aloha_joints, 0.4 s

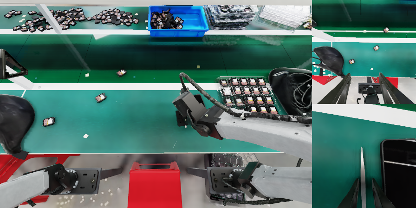R joints 43 92 37 -12 17 29, 263 -134 15, 48 4 -88, 16 -99 4, 29. L joints 15 77 96 -85 5 12, 268 364 305, 42 2 -91, 2 -100 -1, 62. Camera 57 -2 562, 42 -1 -91, 0 -100 1
[0.254, 1.345, 1.677, -1.476, 0.087, 0.217, 0.66, 0.745, 1.603, 0.652, -0.214, 0.300, 0.512, 0.31]

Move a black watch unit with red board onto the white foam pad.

[0.390, 1.341, 1.492, -1.391, 0.190, 0.612, 0.66, 0.745, 1.567, 0.677, -0.273, 0.285, 0.509, 0.33]
